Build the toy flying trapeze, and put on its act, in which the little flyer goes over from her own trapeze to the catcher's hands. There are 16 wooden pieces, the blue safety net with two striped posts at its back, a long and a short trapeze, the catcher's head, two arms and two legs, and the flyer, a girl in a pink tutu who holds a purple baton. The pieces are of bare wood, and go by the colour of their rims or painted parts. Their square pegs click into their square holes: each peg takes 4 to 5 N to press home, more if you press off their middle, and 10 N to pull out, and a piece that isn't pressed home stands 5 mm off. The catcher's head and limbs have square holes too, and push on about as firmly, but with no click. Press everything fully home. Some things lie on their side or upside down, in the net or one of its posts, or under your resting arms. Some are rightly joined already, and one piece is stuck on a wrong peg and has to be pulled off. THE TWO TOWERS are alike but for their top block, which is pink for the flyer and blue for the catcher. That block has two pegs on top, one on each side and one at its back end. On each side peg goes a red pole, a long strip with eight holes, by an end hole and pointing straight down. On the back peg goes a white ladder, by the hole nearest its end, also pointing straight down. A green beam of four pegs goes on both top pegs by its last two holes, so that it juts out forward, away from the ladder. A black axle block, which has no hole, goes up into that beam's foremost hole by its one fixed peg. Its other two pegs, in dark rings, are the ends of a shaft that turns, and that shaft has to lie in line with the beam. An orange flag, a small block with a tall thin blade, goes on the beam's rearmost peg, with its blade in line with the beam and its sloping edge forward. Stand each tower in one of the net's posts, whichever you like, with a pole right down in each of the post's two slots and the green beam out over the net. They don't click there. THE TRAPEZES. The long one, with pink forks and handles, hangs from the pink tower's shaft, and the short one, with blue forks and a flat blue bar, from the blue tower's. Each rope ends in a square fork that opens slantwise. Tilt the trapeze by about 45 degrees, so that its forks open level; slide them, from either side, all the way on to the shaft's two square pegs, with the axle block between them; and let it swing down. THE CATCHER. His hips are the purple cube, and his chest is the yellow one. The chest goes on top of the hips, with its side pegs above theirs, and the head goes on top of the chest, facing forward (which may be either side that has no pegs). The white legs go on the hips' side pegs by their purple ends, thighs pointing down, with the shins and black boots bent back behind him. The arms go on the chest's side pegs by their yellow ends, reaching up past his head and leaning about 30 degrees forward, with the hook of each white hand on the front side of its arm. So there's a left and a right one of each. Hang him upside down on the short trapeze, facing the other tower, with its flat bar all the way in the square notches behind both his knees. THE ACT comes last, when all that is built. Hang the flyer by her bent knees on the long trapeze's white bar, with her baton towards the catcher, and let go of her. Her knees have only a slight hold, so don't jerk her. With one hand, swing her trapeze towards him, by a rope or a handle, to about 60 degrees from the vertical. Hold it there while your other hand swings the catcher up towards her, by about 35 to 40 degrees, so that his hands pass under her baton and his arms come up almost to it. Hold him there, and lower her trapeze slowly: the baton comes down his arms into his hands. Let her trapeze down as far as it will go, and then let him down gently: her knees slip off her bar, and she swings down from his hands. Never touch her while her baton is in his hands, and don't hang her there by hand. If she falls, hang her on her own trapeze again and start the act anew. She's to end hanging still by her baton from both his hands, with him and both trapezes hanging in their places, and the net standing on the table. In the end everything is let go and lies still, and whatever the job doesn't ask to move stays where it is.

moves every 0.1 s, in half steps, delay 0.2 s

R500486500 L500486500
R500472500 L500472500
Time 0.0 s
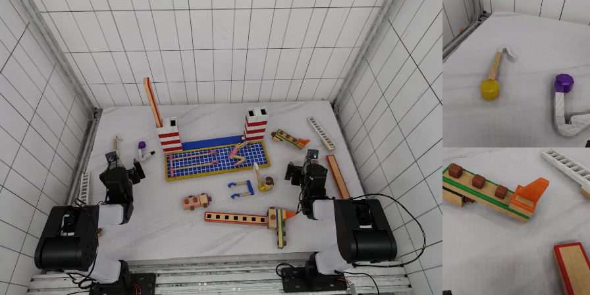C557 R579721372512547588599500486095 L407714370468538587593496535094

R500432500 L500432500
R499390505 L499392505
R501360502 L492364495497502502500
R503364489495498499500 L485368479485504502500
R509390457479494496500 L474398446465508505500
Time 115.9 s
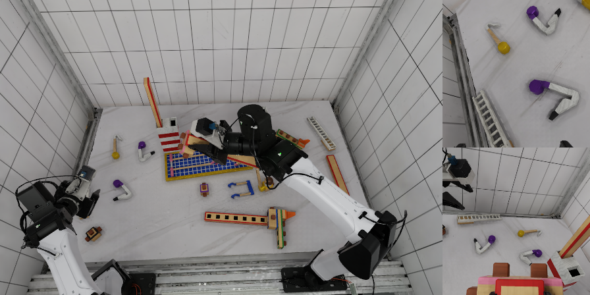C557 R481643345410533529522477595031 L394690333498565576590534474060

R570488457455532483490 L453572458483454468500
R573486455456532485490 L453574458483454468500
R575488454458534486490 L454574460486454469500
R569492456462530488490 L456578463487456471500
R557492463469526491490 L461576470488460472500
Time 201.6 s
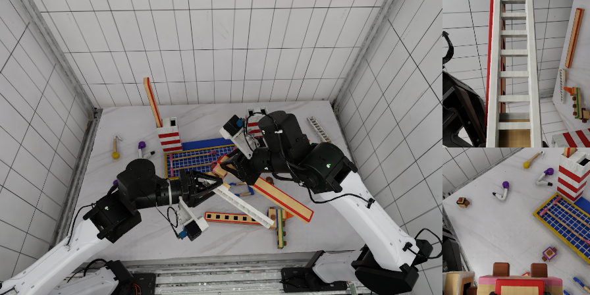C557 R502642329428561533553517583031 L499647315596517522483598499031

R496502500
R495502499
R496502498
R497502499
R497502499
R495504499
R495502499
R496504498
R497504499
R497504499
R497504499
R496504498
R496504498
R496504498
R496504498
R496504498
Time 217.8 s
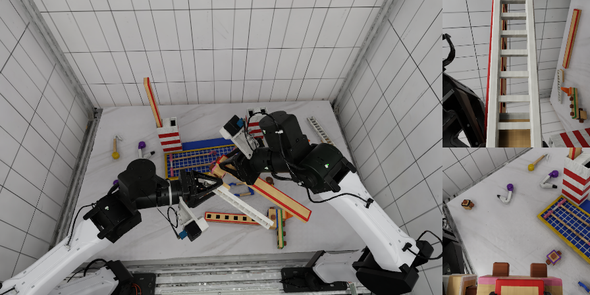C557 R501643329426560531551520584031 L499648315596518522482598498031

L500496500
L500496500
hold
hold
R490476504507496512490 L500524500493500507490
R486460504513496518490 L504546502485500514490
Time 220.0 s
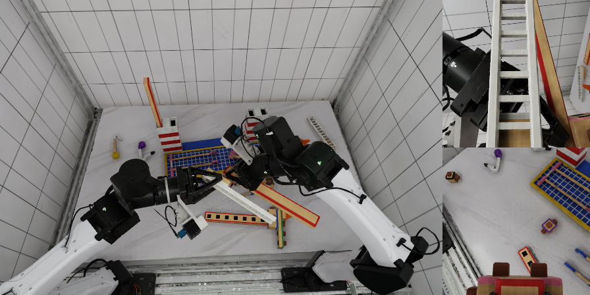C557 R506654328438574526557520579031 L499641315597509523489599505031

R491480505505498509490 L500542500487500513490
R490480506506498510490 L500536500488500512490
R490480506506498510490 L499532498490500511490
R490478506506498510490 L499530498492500510490
R490478506506500510490 L500528500491500508490
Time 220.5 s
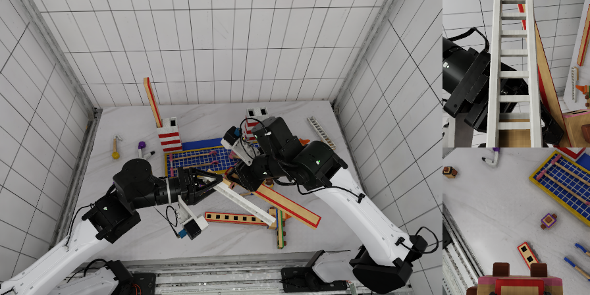C557 R507655328439575525557520579031 L499643315597512523487599503031

R490478506506498510490 L500526500491500508490
R490478506506498510490 L500526500491500508490
R490478506506498510490 L500526500491500508490
R490478506506498510490 L500526500491500508490
R490478506506500510490 L500526500491500508490
R489478505506498510490 L499524498493500507490
R489480505505498509490 L499516498496500505490
R490482504505500509490 L499512498
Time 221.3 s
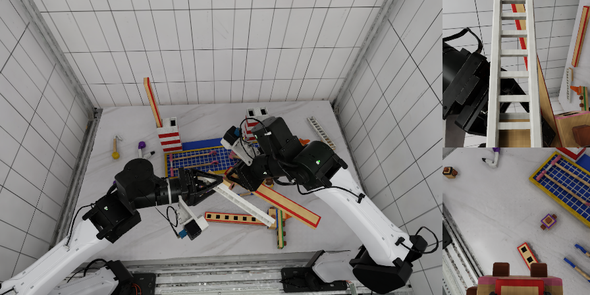C557 R506654328438575526557520580031 L499645315596516523484599500031

R490482504505500509490 L500508500
R491482505505500509490 L500508500
R493482504505500509490 L500506500
R492484502504500507490 L500508500
R492484502504500507490 L500506500
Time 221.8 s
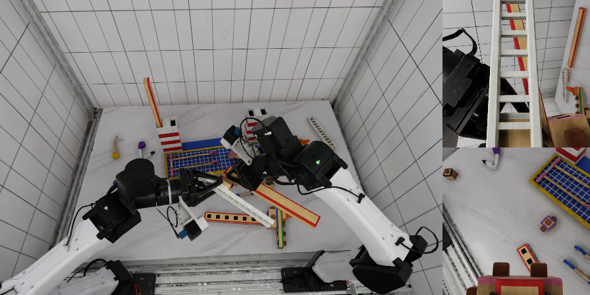C557 R506654328438574526557520580031 L499646315596516523484599500031

R492484502504500507490 L500506500
R492484502504500507490 L500506500
R492484502504500507490 L500506500
R494484501504500507490 L500506500
R496486500503500505490 L500506500
R497488499 L500506500
R499490498 L500506500
R499490498 L500504500
R499490498
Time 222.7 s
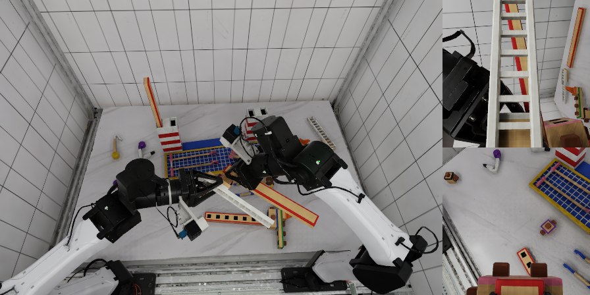C557 R506653329437573527557520580031 L499646315596517522483599499031

R499490498
R499490498
R499490498
R499490498
R499490498
R499492498
R499496498
hold
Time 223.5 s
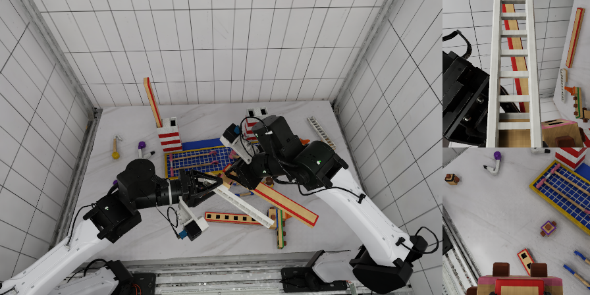C557 R505652329436572527557520580031 L499647315596517522483599500031

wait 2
R497492499503498505490
R496482500505498509490
R492470502510496513490
R489462505512496516490
R485456507514496519490
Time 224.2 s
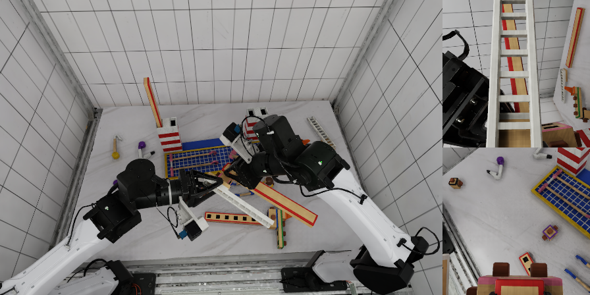C557 R504649328433569528555520581031 L499647315596517523483599500031

R484452508515496521490
R484450508518496522490
R482450509518496522490
R483458506514496519490
R486468504509494515490
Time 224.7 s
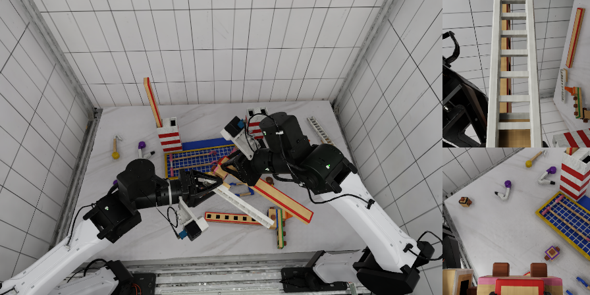C557 R502641330425557533551518584031 L499646315596517522483599500031

R488480503506496510490
R488484503505496511490
R489492502501496506490
R492500502500498504490
R494506501498498501490
R494512501496498498490
R497518502495498496490
R497520502492500495490
R498526501491500494490
R500532500490500492490
R500530500490500492490
R498530501490500492490
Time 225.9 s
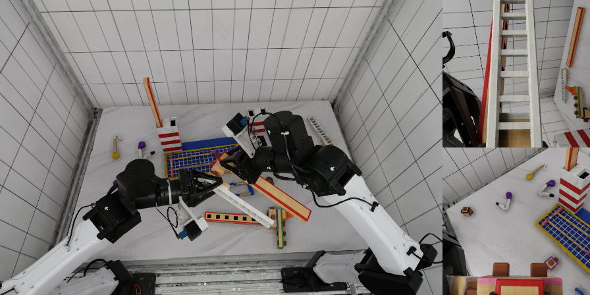C557 R502640330425556534551518584031 L499646315596517522483599500031

R498528501490500492490
R498528501490500492490
R498526501491500494490
R498526501493500493490
R498524501493500493490 L500496500
R498524501493500493490 L500496500
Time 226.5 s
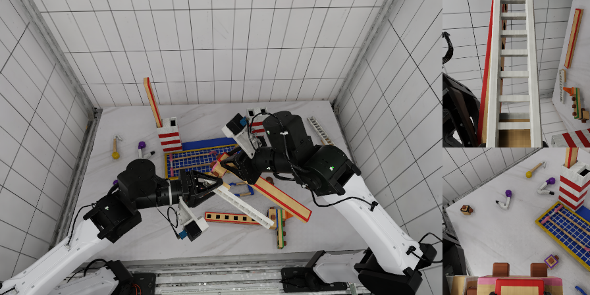C557 R502640330425557534551518584031 L499647315596517522482598499031

R498524501493500493490 L500496500
R498524501493500493490 L500496500
R498524501493500493490 L500496500
R498522501494500494490 L500496500
R500514500 L500496500
R503508501 L499496498
R503508501 L499494498
R503508501 L501494497
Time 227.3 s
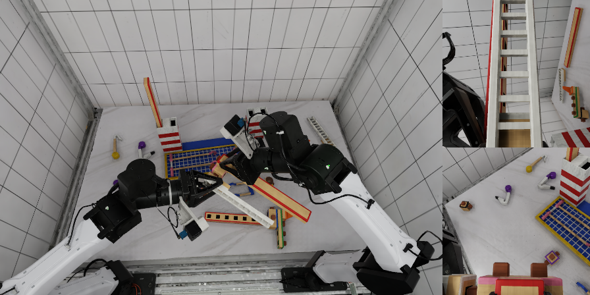C557 R502643330426559532552519583031 L499648316596518523482598499031

R503508501 L501494497
R502508499 L499494498
R502508499 L500494500
R502508499 L500494500
R503508501 L501494497
R503508501 L499494498
R502508499 L499494498
R503516501496500498490 L500494500
R503522501495500496490 L499494498
R503524501494500494490 L499494498
R503520501495500496490 L499490498
R503518501 L501488497
R503508501497500499490 L502488499
R502498499500500500490 L502488499
R502498499 L500486500
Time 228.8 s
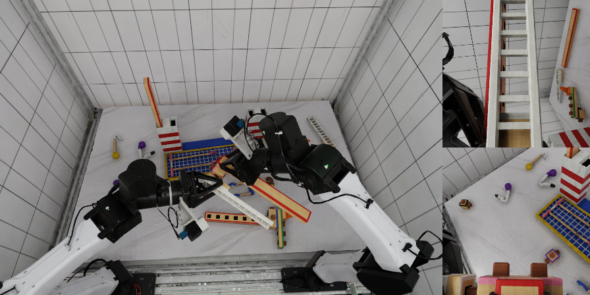C557 R502644330427560532552519583031 L499648315596519522481598498031

L500486500
L500486500
L500486500
L502486499
L502486499
L502486499
L500486500
L500488500
L500486500
L500486500
L500488500
L502488499
L502488499
L500488500
L500488500
R498494501 L500492500
R498494501 L499492498
R498494501499500503490 L500492500
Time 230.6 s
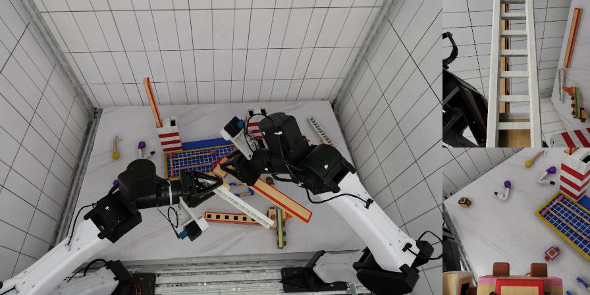C557 R502644329427561532552519583031 L499647316596517523482598499031

R497496502 L499494498
R497496502 L499494498
R497498502 L499494498
R497498502498498504490 L499494498
R497498502 L499494498
R496500500 L498494501
R496500500 L497496499
R496500500 L499496498
R496500500 L499496498
R494502501 L499496498
R496502500
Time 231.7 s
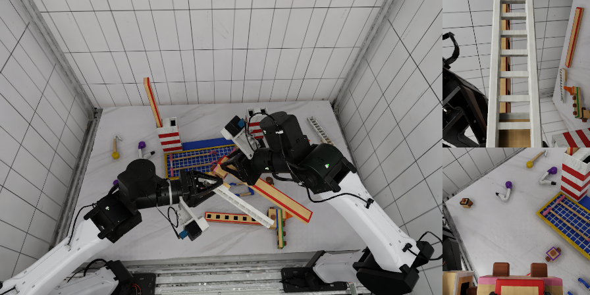C557 R502644330427560531552521583031 L499647316596517523483598499031

R496502500 L499496498
R496502500
R497502502
R497502502 L499496498
R497502502
R494502501
R494502501
R497502502
R497502502
R497502502
R495502503
R498502504
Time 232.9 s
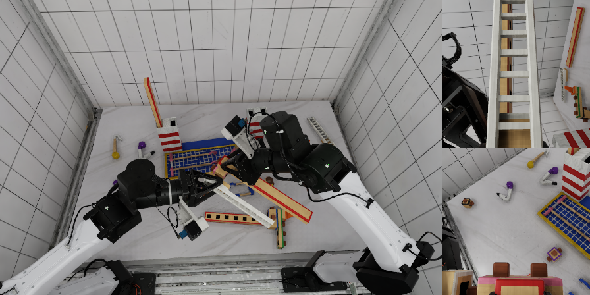C557 R502644329426560530551521583031 L499646315596517523483599500031

R498502504
R496502505
R494504506499500503490
R493506507499500505490
R493506507
R491504505
R497496502502500503490
R498494501503500501490
R498494501
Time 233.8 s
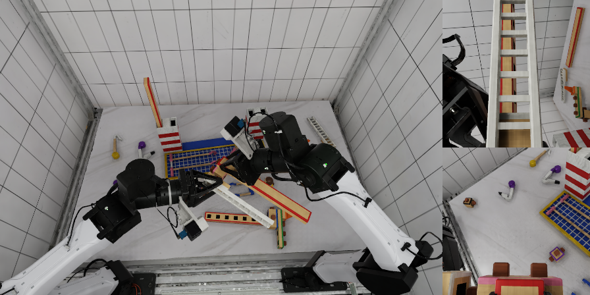C557 R502645330426560529551522583031 L499646315596517523483599500031

R499494503
R500494504
R500494504
R499494503
R499494503
R499494503
R500494504
R500494504
R500494504
R499494503
R499494503
R499494503
R500492504504504502490
R501488506504504502490
R501490506505504501490
R501490506505504501490
R500494504
R499498503503502501490
R499498503
R499498503
R499498503
hold
R499498503
R499498503
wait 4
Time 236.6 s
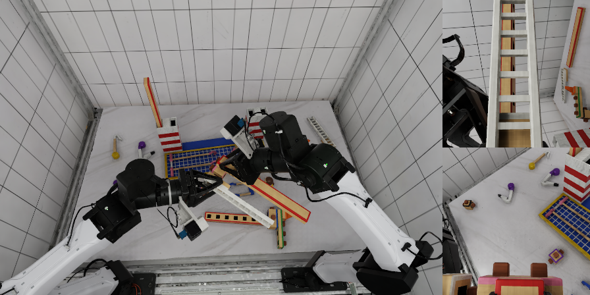C557 R502644330425559530551522583031 L499646315596517523483599500031

R503500501
hold
hold
R503500501
hold
R503498501
hold
R503498501
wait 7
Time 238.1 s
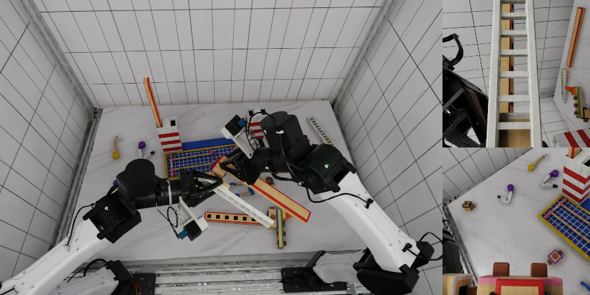C557 R502643330425559531551522583031 L499646315596517523483599500031

hold
hold
hold
hold
hold
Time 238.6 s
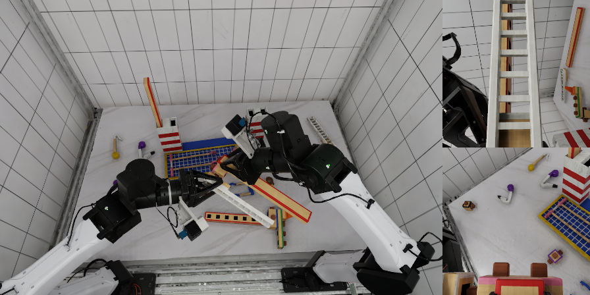C557 R502643330425559531551522583031 L499646315596517523483599500031

R497500499
hold
hold
R497502502
R497500502
R497500502
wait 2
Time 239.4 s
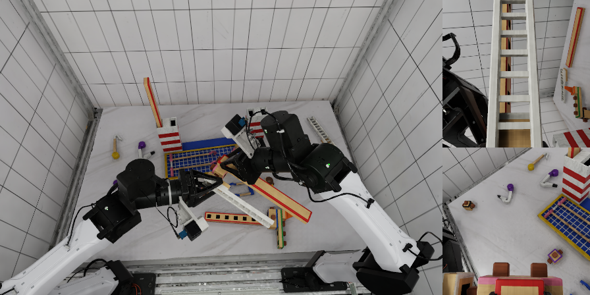C557 R502643330426559531552522583031 L499646315596517523483599500031

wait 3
R497500499
hold
R498498497
R496500498
R499498498
R499500498
hold
R499500498
R498498497
R498498497
R498498497
R498498497
R498498497
R498498497
R498498497
hold
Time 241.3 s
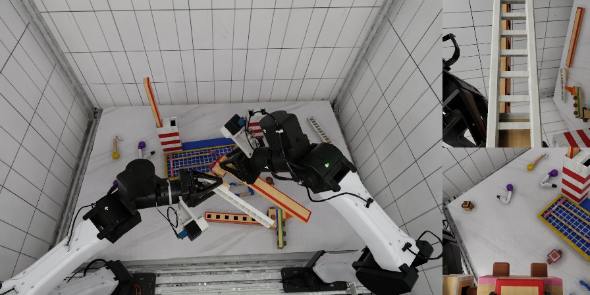C557 R502643330426560531552521583031 L499646315596517523483599500031

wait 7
R498500497
R498498497
R497498495
R497498495
R496498493
R496498493
R496498493
